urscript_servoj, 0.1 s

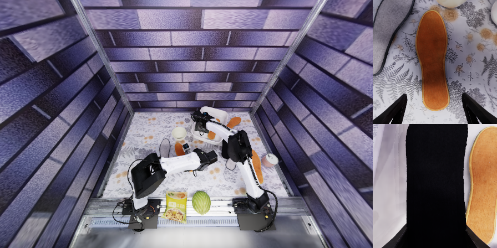R joints 31 139 119 -48 20 41, 506 -71 50, 48 -12 -87, -25 -97 -1, 62. L joints -63 110 77 -60 -29 -92, 232 39 70, 45 25 -86, 47 -88 -1, 83. Camera -56 59 798, 64 0 -77, -1 -100 0
servoj([0.5405, 2.4208, 2.0699, -0.8407, 0.3424, 0.7242]) # right
rq_move(87) # right
servoj([-1.0931, 1.9130, 1.3512, -1.0461, -0.5033, -1.5976]) # left
rq_move(30) # left

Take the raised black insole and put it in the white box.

servoj([0.5347, 2.4514, 2.0149, -0.7711, 0.3614, 0.7261]) # right
rq_move(97) # right
servoj([-1.1162, 1.9528, 1.3407, -1.0360, -0.5805, -1.6726]) # left
rq_move(32) # left
